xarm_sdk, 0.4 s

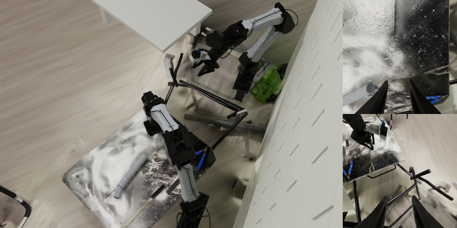R 209 -185 194, 48 49 -72, 71 -70 0, 49. L 282 127 62, 1 -2 -100, -70 -72 0, 43. Camera -65 780 1506, 19 -46 -87, -92 -39 0
right.set_servo_cartesian([209.2, -184.9, 194.3, 179.9, -43.7, 45.6])
right.set_gripper_position(443)
left.set_servo_cartesian([281.9, 127.4, 62.0, 179.9, -1.2, -44.3])
left.set_gripper_position(389)

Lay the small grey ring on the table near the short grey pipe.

right.set_servo_cartesian([209.2, -184.9, 194.1, 179.8, -43.7, 45.6])
right.set_gripper_position(452)
left.set_servo_cartesian([280.5, 131.8, 21.0, 179.8, 0.1, -43.3])
left.set_gripper_position(384)
